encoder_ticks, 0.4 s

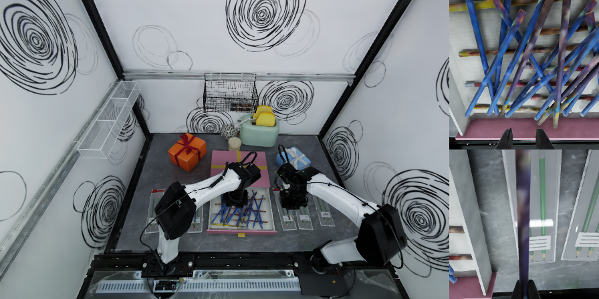R joints 27 83 60 -69 -1 28, 205 -204 100, -3 -2 -100, -3 -100 2, 6. L joints -53 107 88 -74 1 -48, 209 40 110, -4 3 -100, -6 -100 -2, 20. Camera -117 97 884, 64 -2 -77, -1 -100 2
2358,2995,2725,1264,2042,2362,6,1441,3270,3046,1209,2055,1504,20

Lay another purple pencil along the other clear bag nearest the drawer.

2309,2995,2565,1438,2039,2263,0,1395,3339,3030,1298,2081,1420,20
